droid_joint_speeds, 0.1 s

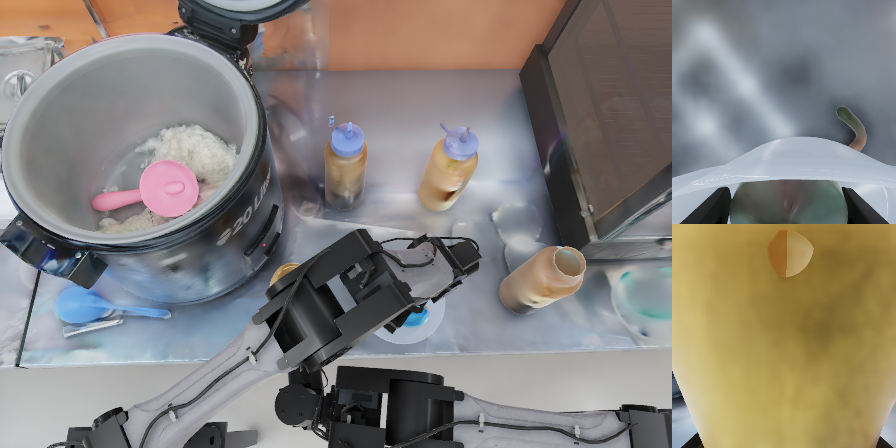R joints 82 176 85 80 74 11, 225 116 62, 99 11 -6, 11 -99 0, 74. L joints -60 158 107 -47 -8 -111, 242 -49 21, 6 20 -98, 77 -64 -8, 69. Camera 36 70 885, 40 -3 -92, -3 -100 2

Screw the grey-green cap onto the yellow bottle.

[0.00, 0.00, 0.00, 0.00, 0.00, 0.00, 0.63, 0.12, -0.19, -0.37, 0.46, 0.30, 0.05, 0.25]
